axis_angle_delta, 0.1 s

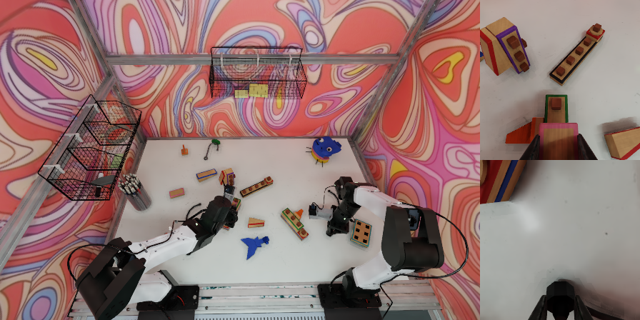R 220 -296 28, -14 13 -98, 92 -35 -17, 24. L 291 96 104, 73 -34 -60, -41 -91 3, 31. Camera -116 69 891, 63 -1 -78, -1 -100 0

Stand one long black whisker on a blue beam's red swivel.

right position: -0.1 0.0 0.0; rotation: -0.10 -0.79 -0.60 0.2; gripper: 0.0
left position: 0.0 0.0 0.0; gripper: 0.0
